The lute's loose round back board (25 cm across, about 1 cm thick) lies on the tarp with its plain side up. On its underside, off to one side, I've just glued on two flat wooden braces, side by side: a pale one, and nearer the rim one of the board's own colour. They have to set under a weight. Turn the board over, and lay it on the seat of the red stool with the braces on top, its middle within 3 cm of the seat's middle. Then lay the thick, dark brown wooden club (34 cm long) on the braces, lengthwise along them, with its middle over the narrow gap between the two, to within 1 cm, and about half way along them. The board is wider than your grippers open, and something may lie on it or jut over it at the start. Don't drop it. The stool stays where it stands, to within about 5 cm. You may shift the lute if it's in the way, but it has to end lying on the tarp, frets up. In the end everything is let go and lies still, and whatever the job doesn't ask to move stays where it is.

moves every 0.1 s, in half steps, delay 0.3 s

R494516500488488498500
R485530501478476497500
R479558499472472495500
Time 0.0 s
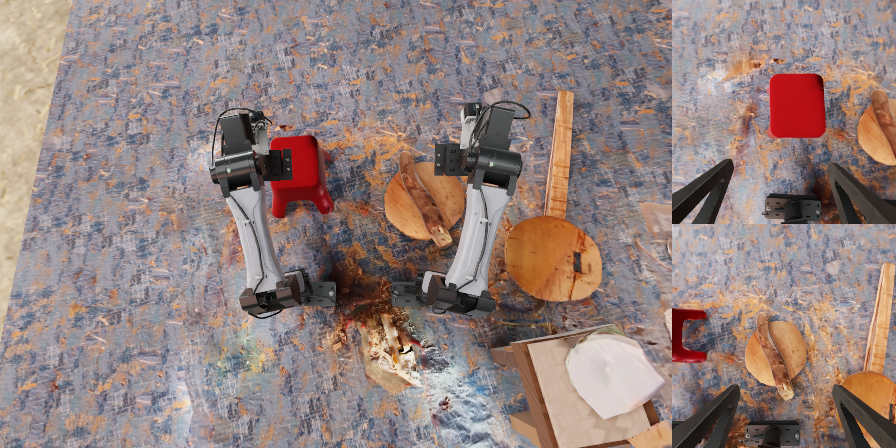C573 R558701349501587550600500497092 L444703349500588548600501498092

R474576495474472495500
R472588490478474497500
R481568494484480497500
R484560503493482496500
R486560510496482494500
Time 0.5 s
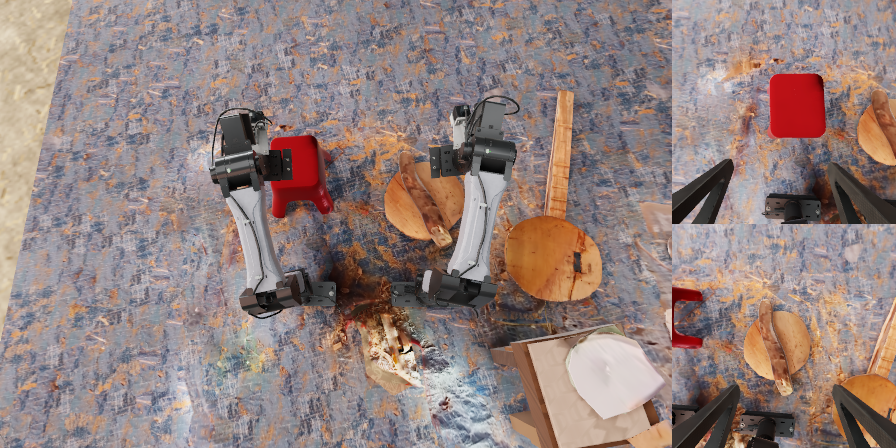C573 R556711350497593537600500508092 L444703349500588548600501498092

R482578509494480494500
R487558508497484495500
R488558511497484495500
R490564511497484495500
R488578511494482494500
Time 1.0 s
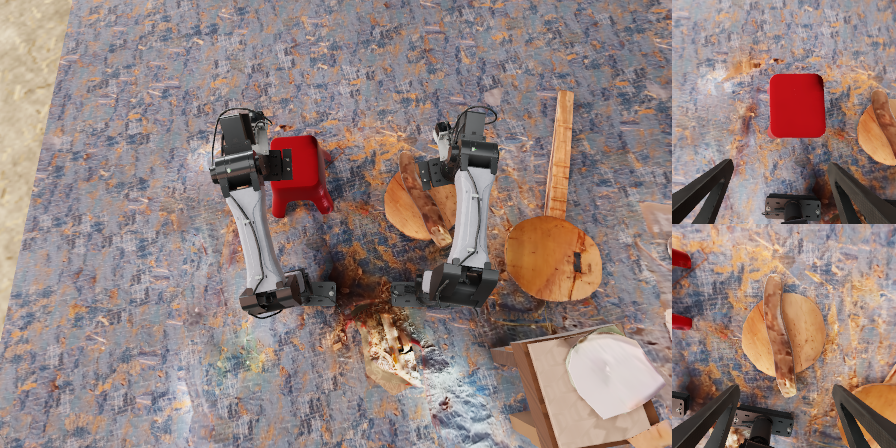C573 R552727349494596526598501518092 L444703349500588548600501498092

R490568509493486496500
R494560513493486496500
R496552511495486496500
R496550507493486496500
R495546503493486496500
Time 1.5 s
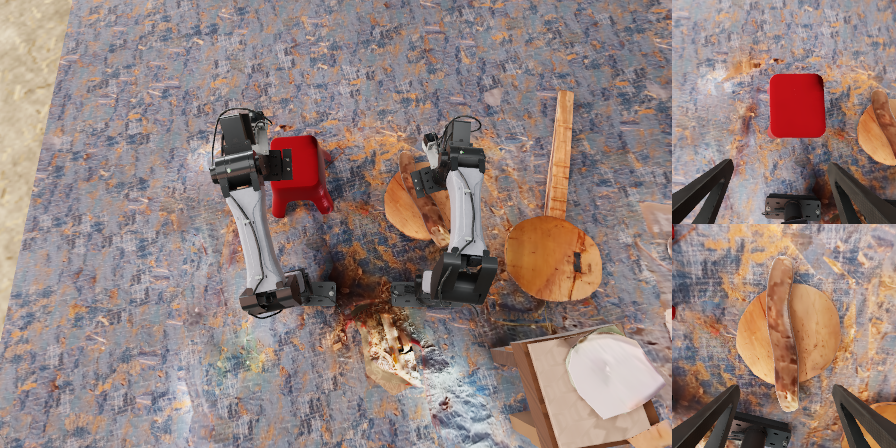C573 R549740349493598521597501525092 L444703349500588548600501498092

R495538503493488496500
R496534499495490496500
R498530499495490496500
R499528497493492496500
R499528497492492497500
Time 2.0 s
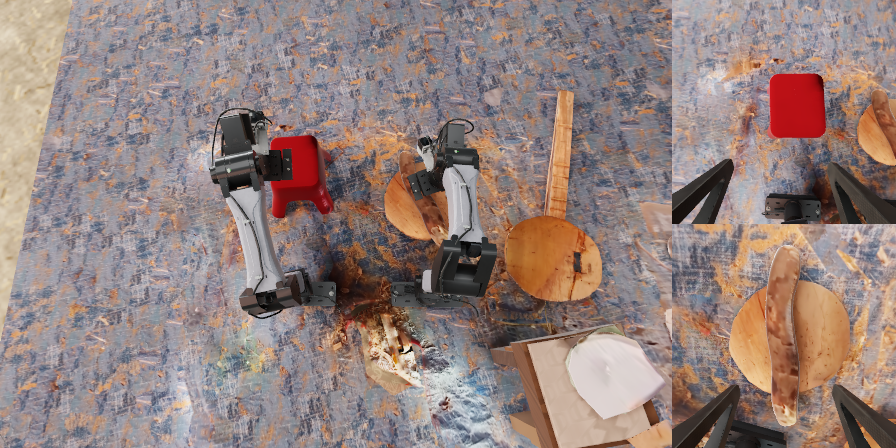C573 R548747351493598518595501531092 L444703349500588548600501498092

R497530495492492497500
R496526492492492497500
R496518492494494498500
R497514495494494498500
R498512493494494498500
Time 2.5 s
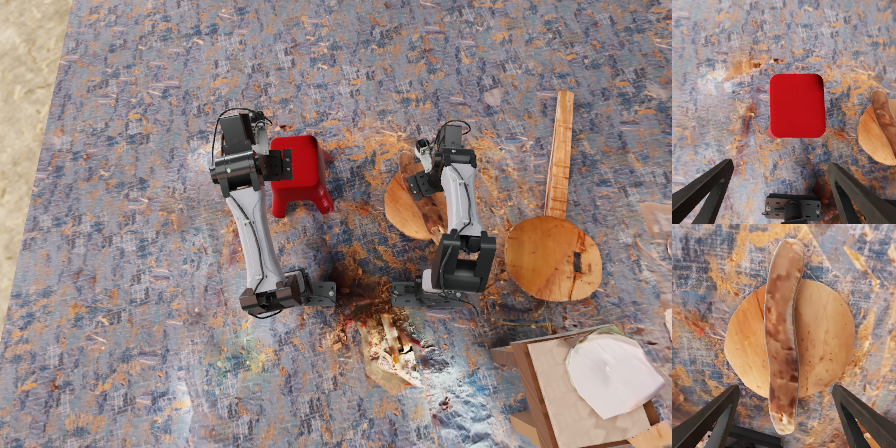C573 R548751351493598516594501533092 L444703349500588548600501498092

R499512491494494498500
R499512491494496498500
R499510491494496498500
R500506494
R499504496
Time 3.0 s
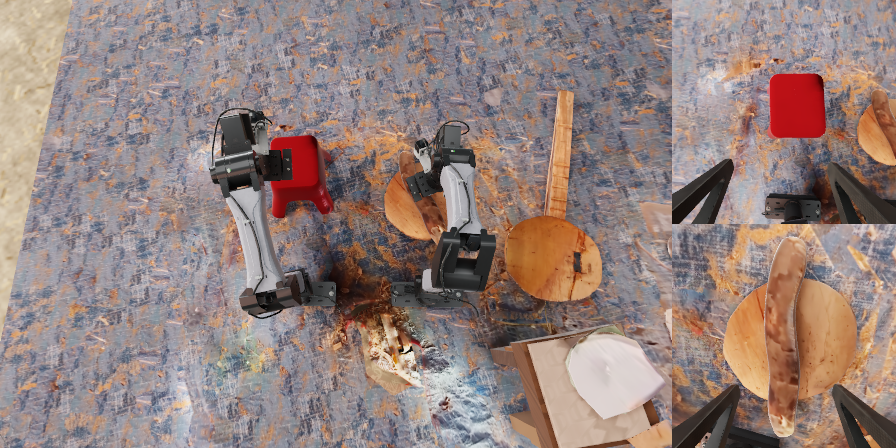C573 R548752352493599516594501534092 L444703349500588548600501498092

R499500496
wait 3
R499528497
R497554495
R497550495
R499546510
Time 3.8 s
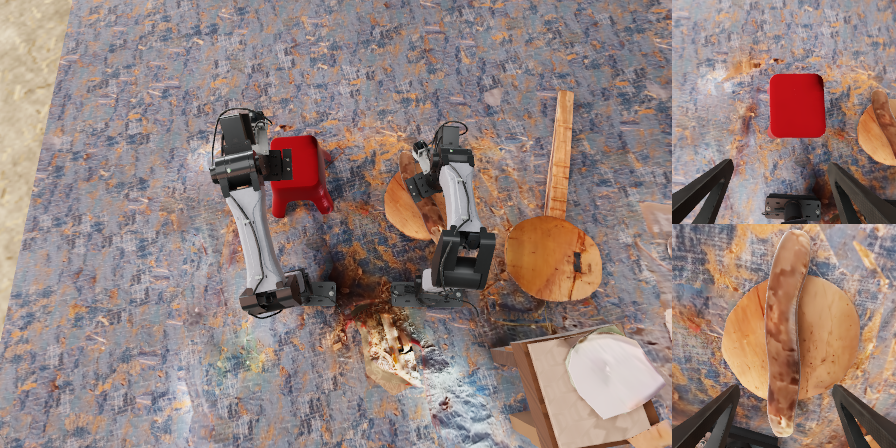C573 R548753351494599514593501536092 L444703349500588548600501498092

R501540523511500499500
R499544523509500499500
R500532519506500500500
R499522521508500501500
R501520522508500501500
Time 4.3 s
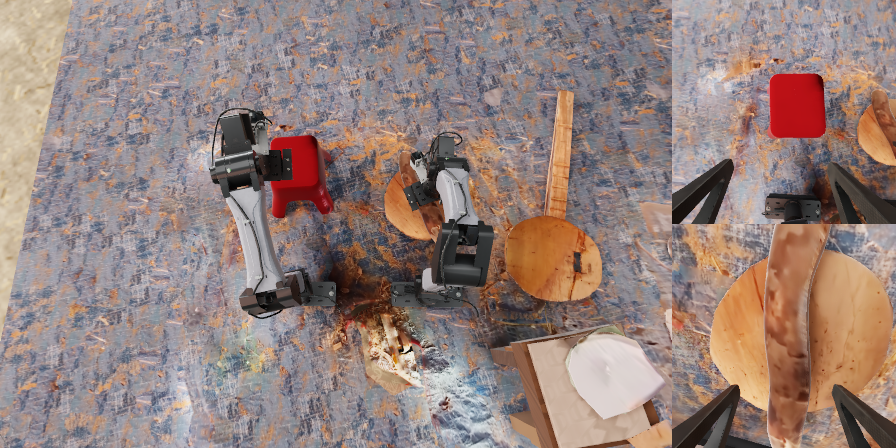C573 R547764348493599510593502536092 L444703349500588548600501498092

R499522516506500500500
R499522515
R500518513506500500500
R500516513506500500500
R500516513
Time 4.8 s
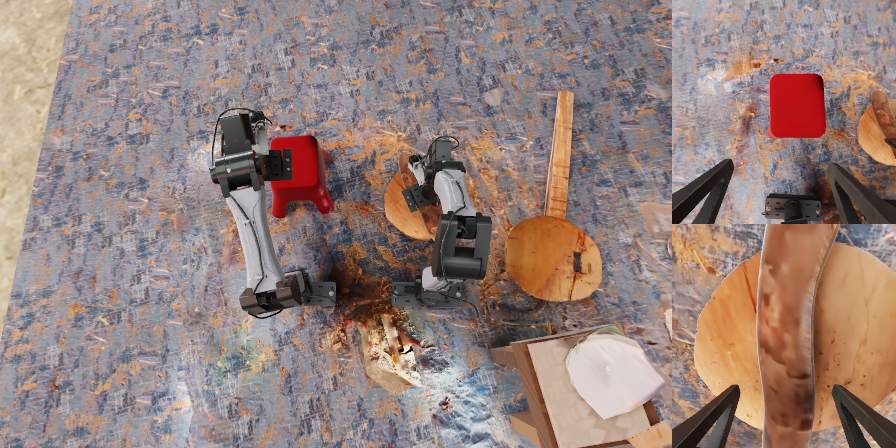C573 R547770349494599511593502537092 L444703349500588548600501498092

R500516513
R500510513
R499504510
R499500510
R499500508
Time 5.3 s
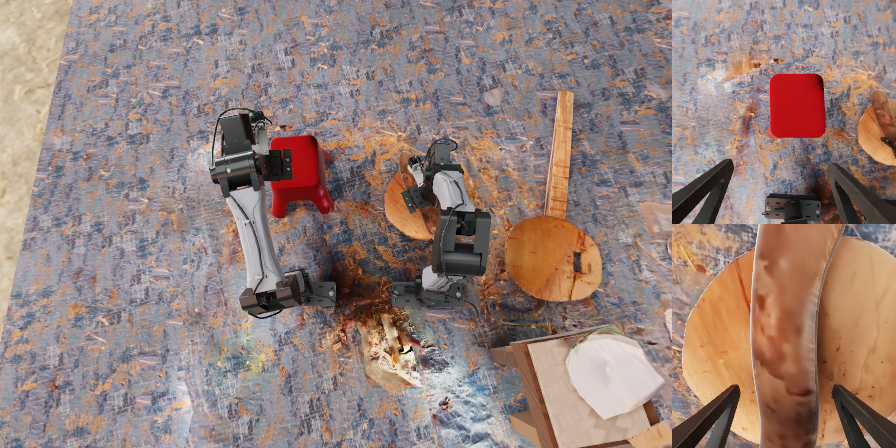C573 R547773350494599512593502537092 L444703349500588548600501498092

R500500506
R500500506
R501500504
hold
hold
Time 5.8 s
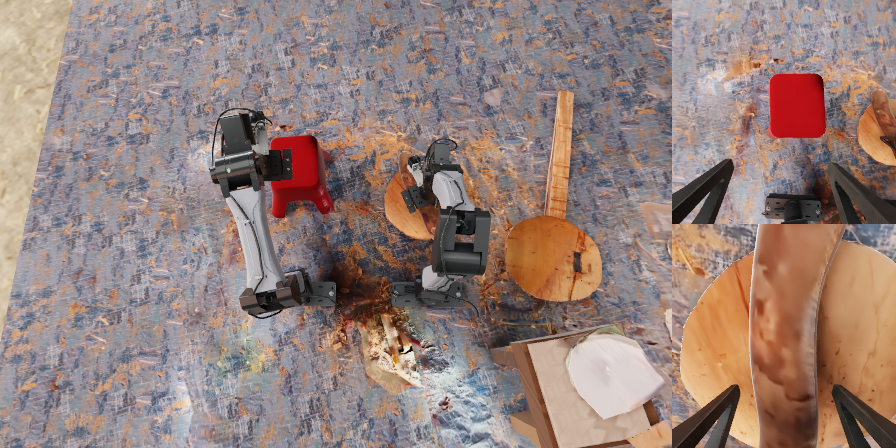C573 R547773351494599513593501537092 L444703349500588548600501498092

hold
R500500500500500500460
R500500500500500500460
R500500500500500500460
R499500497500500500460
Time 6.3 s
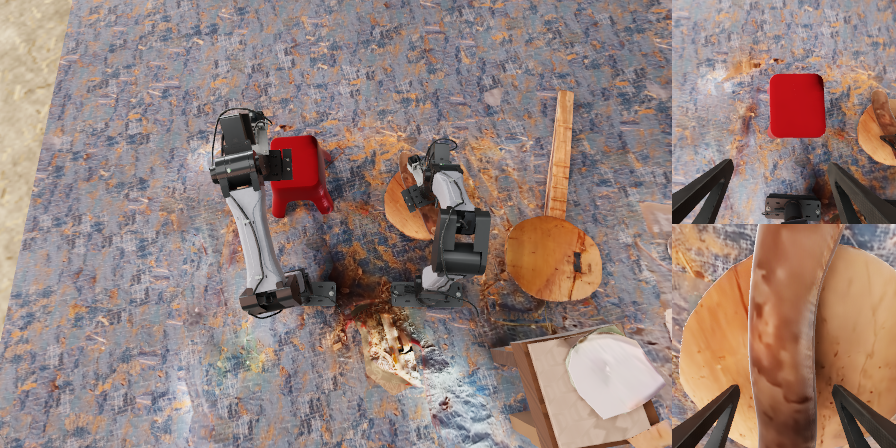C573 R547773351494599514593501537084 L444703349500588548600501498092

R499500497500500500460
R499500497500500500460
hold
hold
R499486497
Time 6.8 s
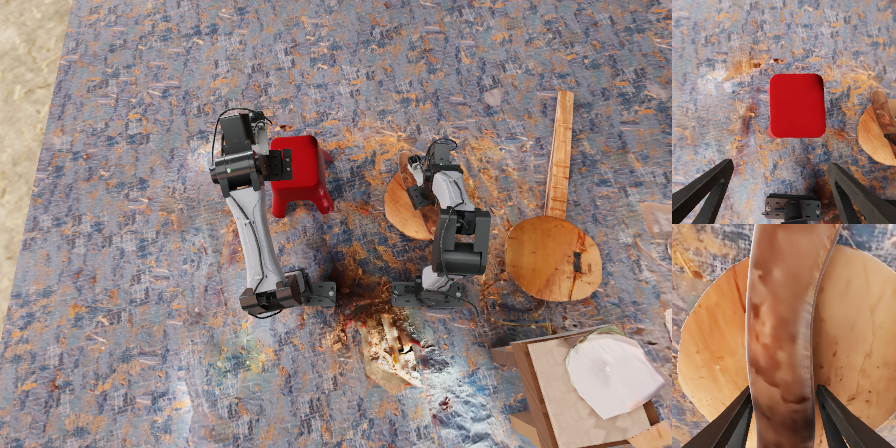C573 R547773351494599514593500537061 L444703349500588548600501498092

R499472497
R523438514502508501490
R545404530504516499490
R567400546508516501490
R579416552511516499490
R579442546506512500490
R549466523
R548474527499504502490
R556470536503504503490
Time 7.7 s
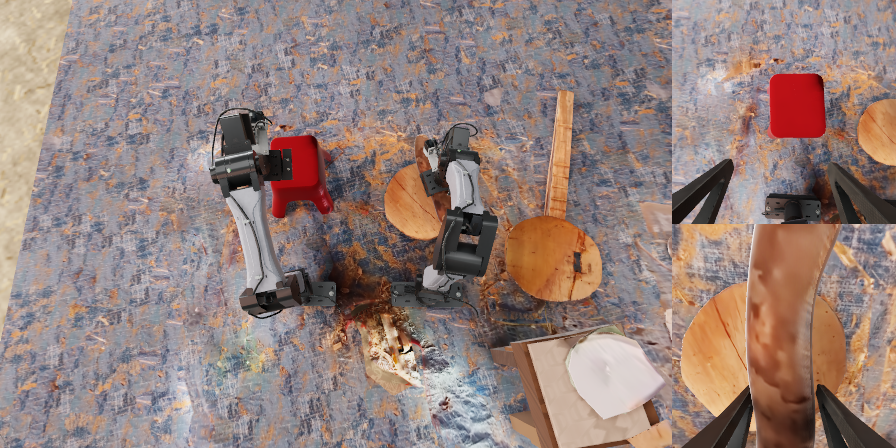C573 R558762359497598518596498528061 L444703349500588548600501498092

R571468552506506502490
R557468545508506503490
R553472543509504503490
R555476542508504503490
R569478553509504503490
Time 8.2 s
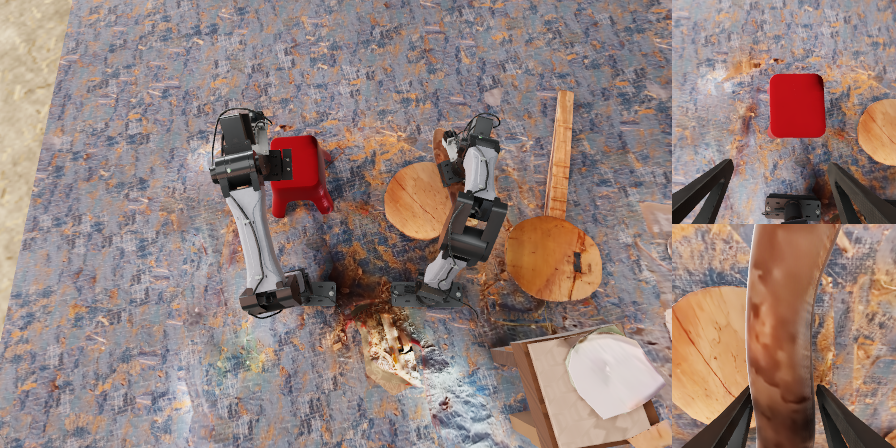C573 R570762364498599516597498523061 L444703349500588548600501498092

R557476545509506503490
R555478544509506503490
R556482546509504503490
R569486557511506504490
R555484544509506503490
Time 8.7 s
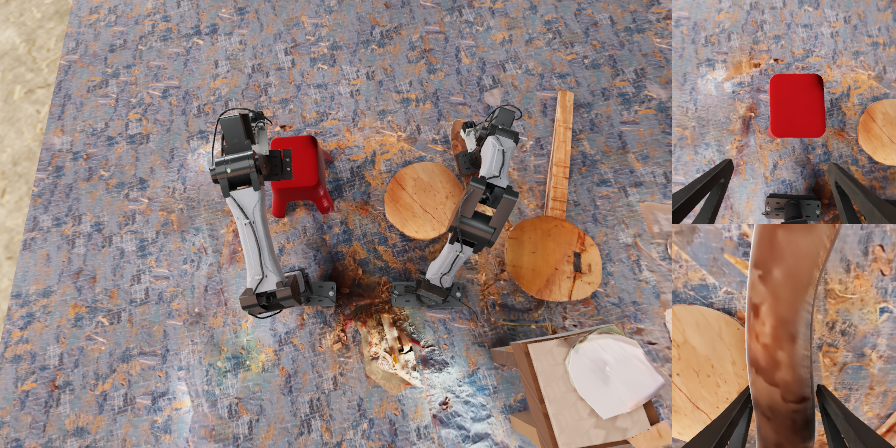C573 R582763371500599517598497518061 L444703349500588548600501498092

R552494539509508503490
R548500539511510504490
R550506544512512502490
R549504542514512503490
R538500536514510503490
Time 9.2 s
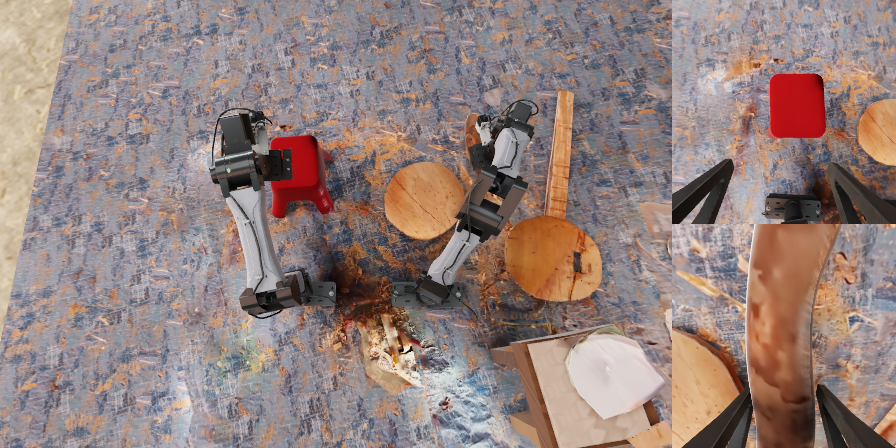C573 R593766378500598517599497514061 L444703349500588548600501498092

R526496536515506501490
R516494533515504501490
R513486532515504501490
R511486529512504502490
R510490527510504501490
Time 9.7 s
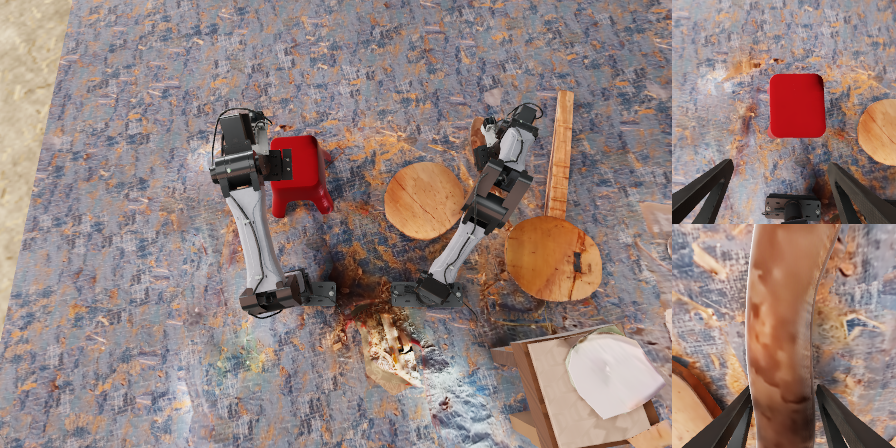C573 R598774379499599515599499510061 L444703349500588548600501498092

R508494526509504503490
R510488527509504503490
R509490524509504503490
R509494522507504504490
R508494520505504504490
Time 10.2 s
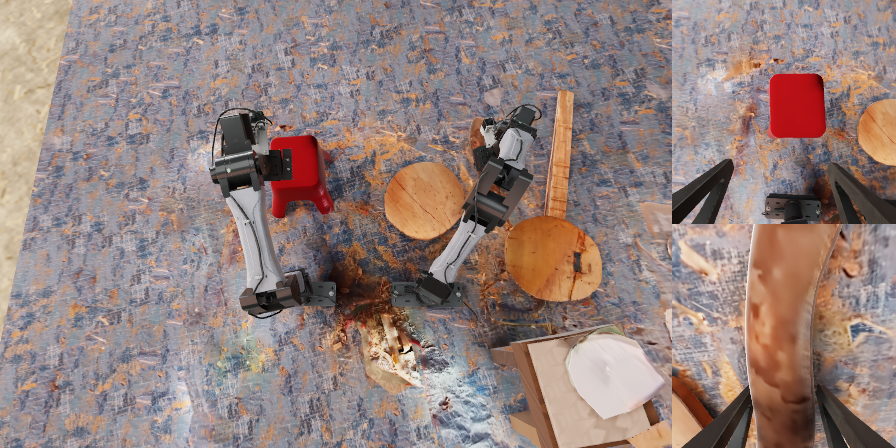C573 R598777380499599515599499510061 L444703349500588548600501498092

R507492517505504504490
R506490515505504504490
R506490513505504504490
R506490513505504504490
R506490513506504502490
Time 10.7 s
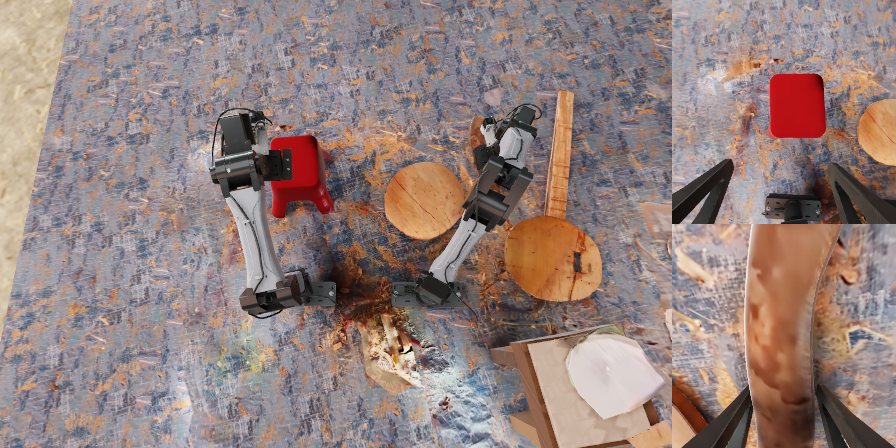C573 R599777381499599516599500510061 L444703349500588548600501498092

R504490512506504502490
R504492508503504503490
R504492508
R502492507
R499492504
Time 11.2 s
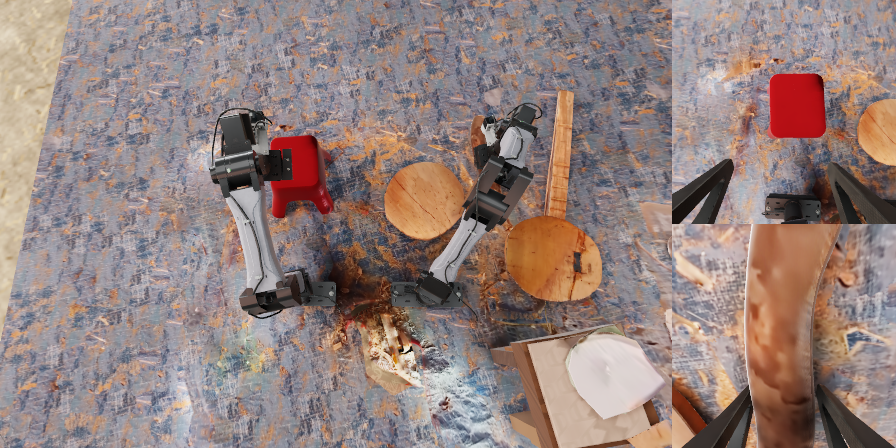C573 R599777382498599516600500510061 L444703349500588548600501498092

R499492502
R499494502
R500494500
R500494500
R500494500
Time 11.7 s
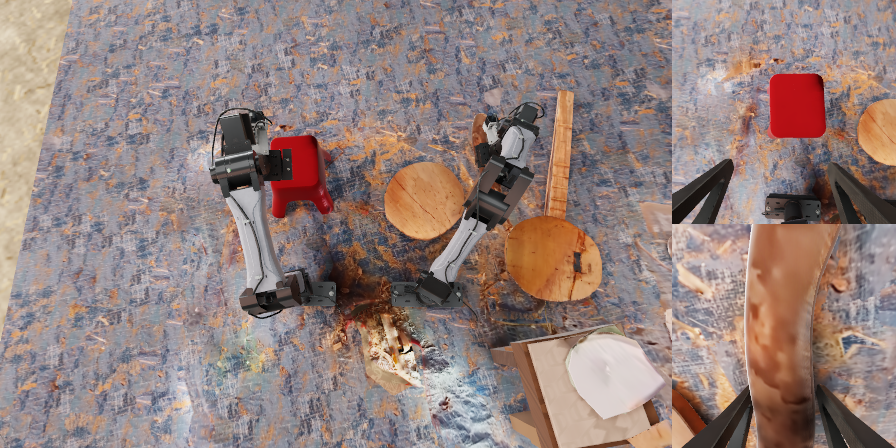C573 R600777383497598518600501508061 L444703349500588548600501498092

R500494500
R500494500
R500494500
R500496500
R500496500
R500496500
R500496500
R500496500
R500496500
R500496500
R500498500501500498518 L525514494505500497478
R500500500501500498518 L553528488512502496478
R500502500501500498517 L569532483517502493488
R503498499 L570518486526498492500
R501494498 L565512496529492489500
R501492496 L563518502527492488500
R502468494 L563522507524490485500
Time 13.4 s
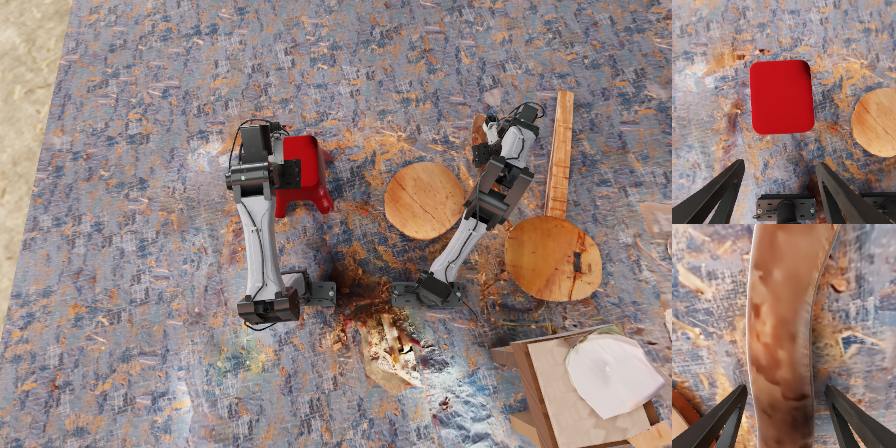C573 R600777383497598518600501508078 L454711346506588547600497493070

R502448488 L564522511523488480500
R499434483 L561520512524488479500
R492444474495508503500 L563522515522488474500
R487460464490516505500 L564522517520488471500
R482478458485522506500 L565520520520488471500
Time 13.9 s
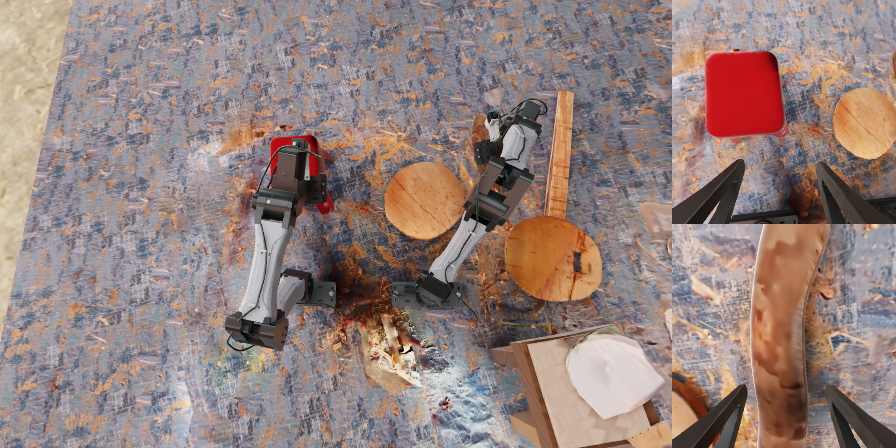C573 R600772384499598520600500508078 L469720342514583554599490490070

R476488447483526507500 L566522522517490468500
R468488439484528505500 L568522525517490463500
R466490432482530502500 L565518526517490461500
R458498418480530504500 L572520524515494456500
R451506414480530504500 L576518524512496453500
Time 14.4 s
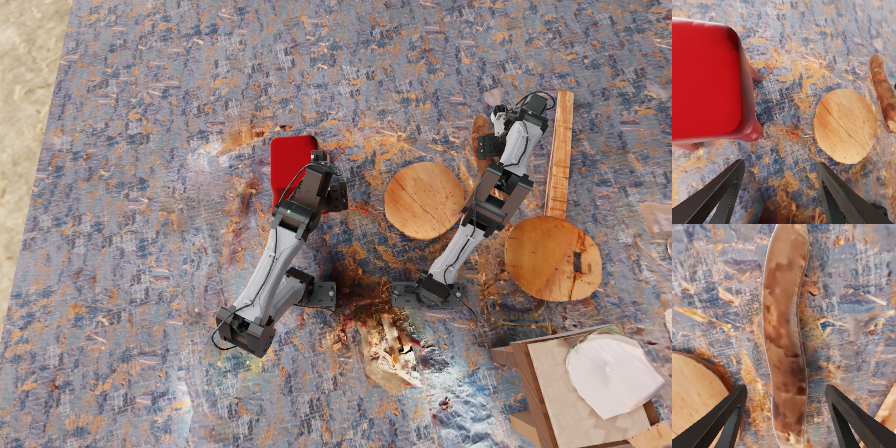C573 R599761381499598521600501499078 L482731342524579556597477491070

R452516416480524504500 L570508524511496455500
R453516414480524502500 L574510525508498452500
R451516414480526502500 L578518526504500451500
R459518423483522501500 L566518522502502456500
R457520422483522501500 L567518521500502456500
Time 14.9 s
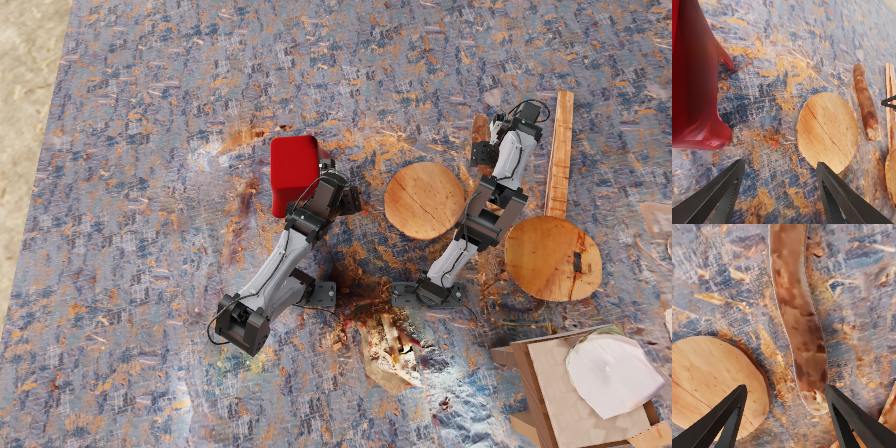C573 R591756370499598518598504482078 L493742344536573558591460494070

R457522416483524501500 L569512521501502452500
R460526423483522501500 L561508519502502456500
R460526423484522499500 L559510518498502455500
R457528420484524499500 L559506520497502453500
R462530424484522499500 L553502518498502457500
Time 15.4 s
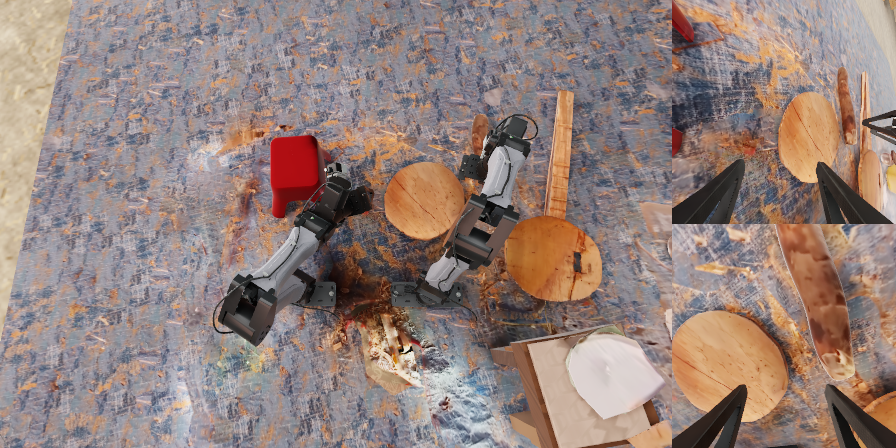C573 R582755357499599514595505469078 L502753346549567556581442499070

R462530424484524499500 L547504516496502456500
R463534422484526499500 L545500517496500454500
R464538425482524498500 L539498517497500459500
R468540432482524498500 L533498515494498460500
R474540440484524497500 L528490516496498461500
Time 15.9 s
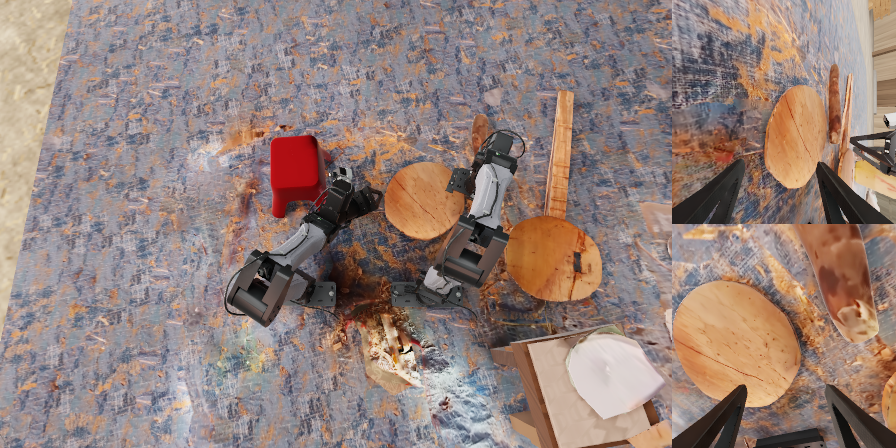C573 R574756346499599511590506457078 L509761347561560552568427505070

R478544440482522498500 L525492515498498463500
R482540447484520497500 L521492511498498468500
R494532462487514496500 L518482510502500475500
R496534469487514496500 L515480511501500477500
R499536472489514496500 L511484510499500478500
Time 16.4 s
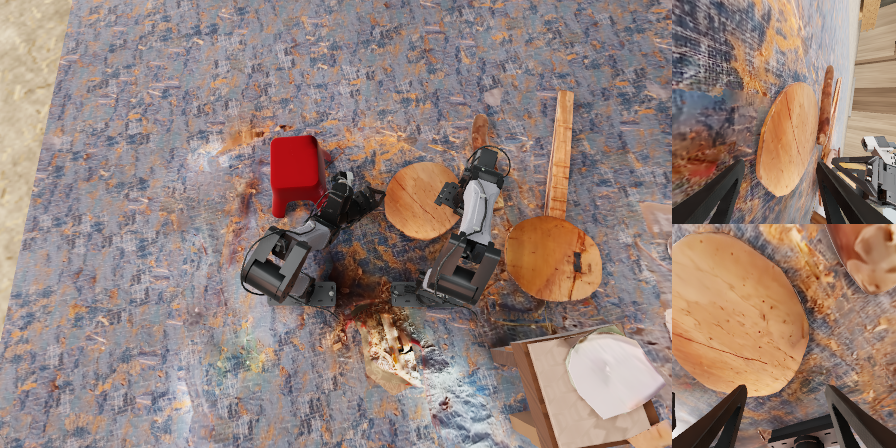C573 R567760336498600506583505445078 L513767348569553549554417514070

R497540472487514496500 L509496505496500480500
R497540472487512496500 L508498503494500481500
R498538474489512494500 L508496503496500482500
R500538475489512494500 L507494504496500480500
R500536475487510494500 L508494503498500482500
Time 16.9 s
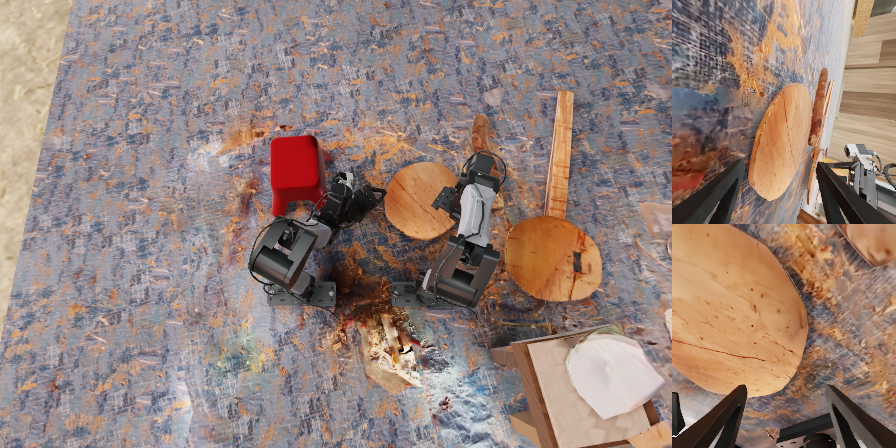C573 R565762333497600504578505438078 L514768349573548549546413518070

R503530478489506494500 L506490502501500485500
R503526478489504494500 L508484503504502489500
R504526476489502494500 L506484502503502491500
R504526476489502494500 L504488501503504492500
R504524476489500494500 L504490499502504494500
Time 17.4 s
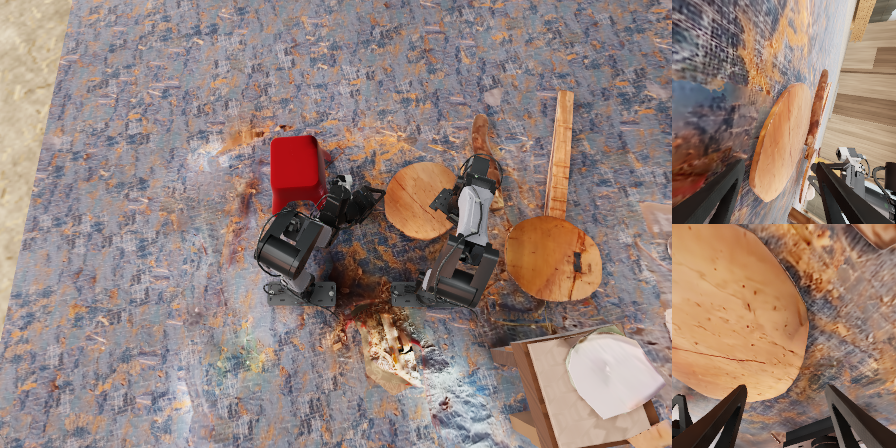C573 R564765333497600503575505434078 L515769349575546548539411523070

R503524478489500494500 L504492499
R504518482491500495500 L503496499
R503512491492500497500
R502508494
R501506496
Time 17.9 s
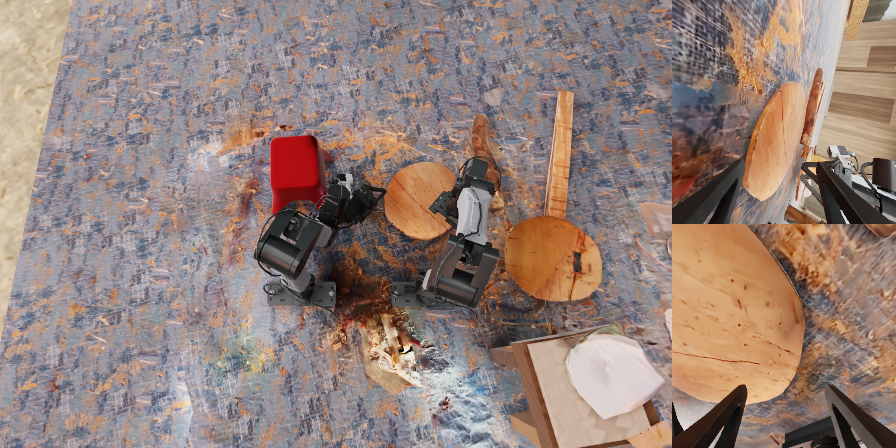C573 R564767331498600501574502433078 L515768350577543548537409521070

R499506497
R499504497
hold
hold
hold
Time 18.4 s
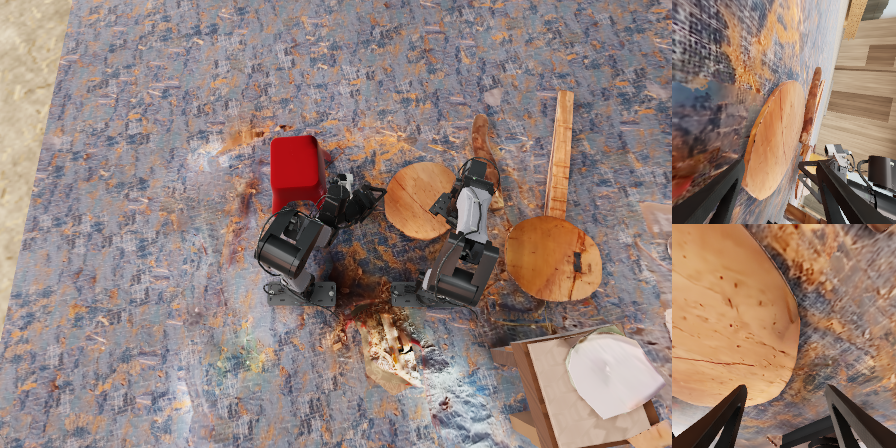C573 R565768330500600499574500433078 L515767349577542548536409521070

R499506497500500500460 L500504500
R499512496500500500460 L502506501
R501520496500500500460 L502508501
R501522496502500501461 L504506501
R505522497502500501470 L505502504
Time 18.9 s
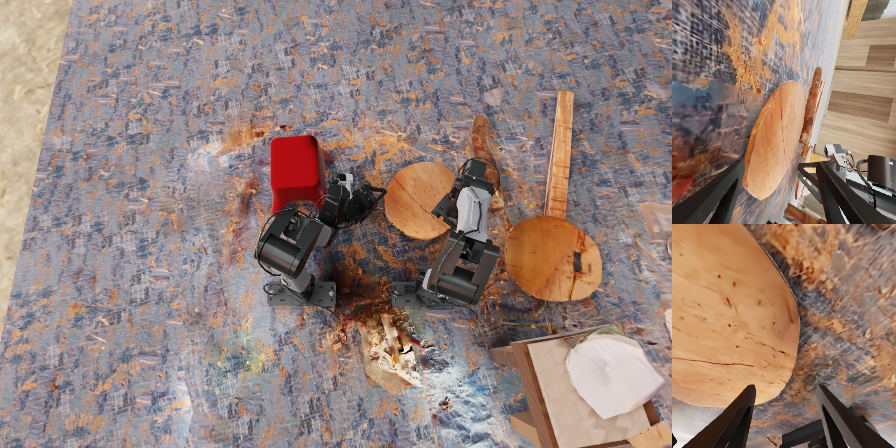C573 R565768330499600498574499433050 L515768349577542548537409521070

R505520497503498499493 L507502504
R504520499 L507502504
R504520499 L509500505
R506520500 L509500505
R506518502 L509498505
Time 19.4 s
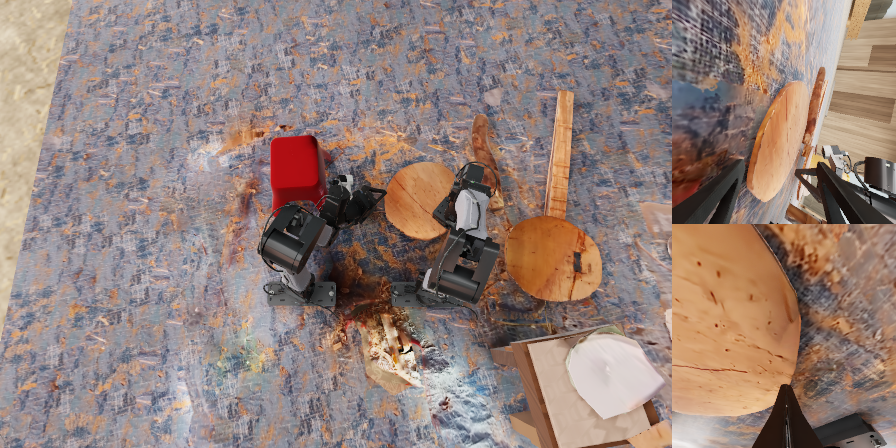C573 R564772328499600498574499433000 L515770349577543547537410522070

R506518502 L510500508
R508518503 L510500508
R506518502 L513500506
R506522502 L514496509
R504528499 L514494509504496499500
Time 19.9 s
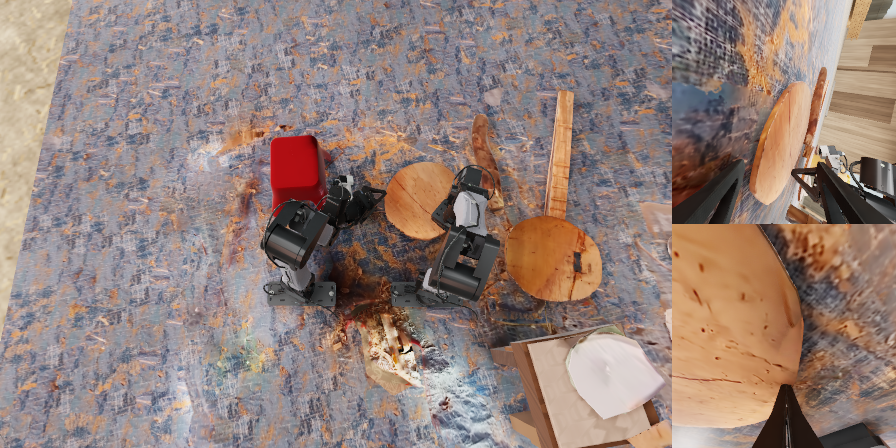C573 R564776328499600498574499433000 L516772350577543547537410522070

R504530499 L513494511504496499500
R504532501 L514496513504496499500
R504536501 L514496515504494499500
R504540501 L513494517504494499500
R503540503 L515494518504494499500
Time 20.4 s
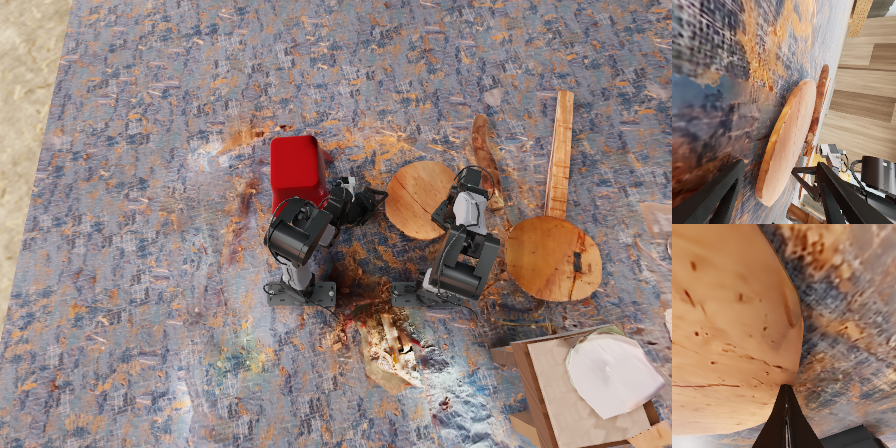C573 R564776328500600497574498433000 L517773349578543546537410523070

R503534505 L515494518504496501500
R503532505 L515494518504496501500
R503532505 L527494526504496501500
R503532505 L537496534504494501500
R503532505 L547494541504494501500
